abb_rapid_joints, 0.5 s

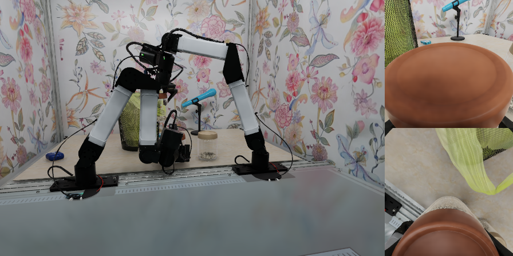R joints 65 110 122 -85 9 25, 195 56 242, 26 20 -94, 62 -78 1, 86. L joints -87 120 26 76 -68 -16, 175 -11 47, 95 -29 -12, -30 -95 -1, 86. Camera -796 123 331, 96 -20 -19, -21 -98 0
T_ROB_R: MoveAbsJ [65.1,110.0,122.0,-84.6,9.2,25.4], vmax, fine, tool0;
T_ROB_R: g_MoveTo 85.9;
T_ROB_L: MoveAbsJ [-86.7,119.8,26.4,75.6,-68.4,-16.2], vmax, fine, tool0;
T_ROB_L: g_MoveTo 86.1;

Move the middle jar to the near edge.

T_ROB_R: MoveAbsJ [68.9,118.4,125.8,-78.7,10.3,26.6], vmax, fine, tool0;
T_ROB_R: g_MoveTo 71.1;
T_ROB_L: g_MoveTo 71.2;
